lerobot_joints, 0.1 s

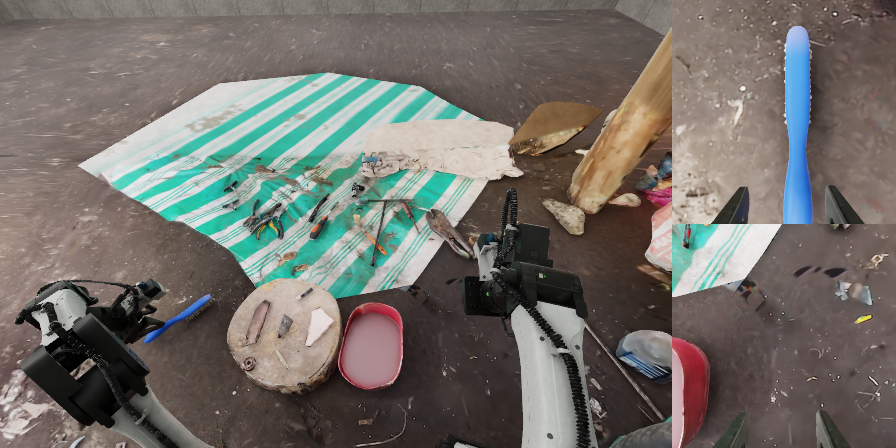R joints -21 70 74 -68 -6 -11, 264 -282 234, 46 -6 -89, -14 -99 -1, 40. L joints 48 131 109 -70 36 104, 367 457 74, 41 -42 -81, -80 -59 -10, 46. Camera -41 4 813, 68 -3 -73, -7 -100 -3
{"right_j1.pos": -20.9, "right_j2.pos": 69.5, "right_j3.pos": 74.5, "right_j4.pos": -68.2, "right_j5.pos": -6.1, "right_j6.pos": -11.4, "right_grip.pos": 43, "left_j1.pos": 47.7, "left_j2.pos": 131.3, "left_j3.pos": 109.2, "left_j4.pos": -69.9, "left_j5.pos": 35.8, "left_j6.pos": 103.5, "left_grip.pos": 49}

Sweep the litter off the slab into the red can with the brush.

{"right_j1.pos": -20.9, "right_j2.pos": 69.5, "right_j3.pos": 74.5, "right_j4.pos": -68.2, "right_j5.pos": -6.1, "right_j6.pos": -11.4, "right_grip.pos": 42, "left_j1.pos": 43.1, "left_j2.pos": 136.1, "left_j3.pos": 109.9, "left_j4.pos": -65.5, "left_j5.pos": 34.8, "left_j6.pos": 98.0, "left_grip.pos": 49}
